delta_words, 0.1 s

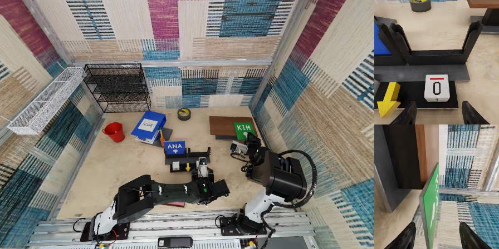R 346 679 480, 5 10 99, 0 -99 10, 59. L 68 731 314, -2 50 87, 100 -1 4, 60. Camera 784, -1 76 65, 100 1 0

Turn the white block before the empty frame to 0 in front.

R right 0 tipaway 0 open 1 L left 3 down 13 away 11 tipleft 1 open 1
